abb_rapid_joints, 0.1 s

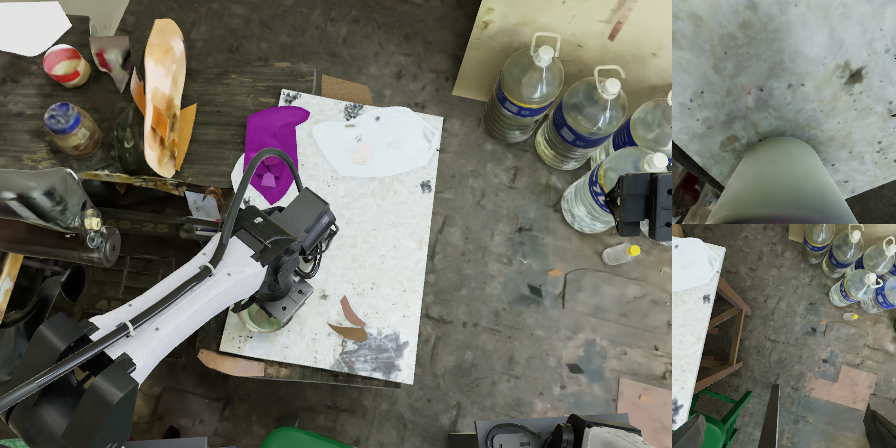R joints -13 77 99 -85 -5 -11, 273 -354 330, 47 -2 -88, -1 -100 1, 92. L joints -42 107 76 -62 -1 2, 246 95 74, -1 5 -100, -70 -71 -3, 17. Camera 51 3 915, 34 -1 -94, -5 -100 -1
T_ROB_R: MoveAbsJ [-12.6,76.8,99.1,-84.6,-4.7,-10.7], vmax, fine, tool0;
T_ROB_R: g_MoveTo 91.8;
T_ROB_L: MoveAbsJ [-42.4,107.0,75.7,-61.6,-1.5,2.4], vmax, fine, tool0;
T_ROB_L: g_MoveTo 17.0;

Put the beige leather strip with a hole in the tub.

T_ROB_L: MoveAbsJ [-42.3,106.8,76.2,-62.2,-1.3,2.3], vmax, fine, tool0;
T_ROB_L: g_MoveTo 16.3;
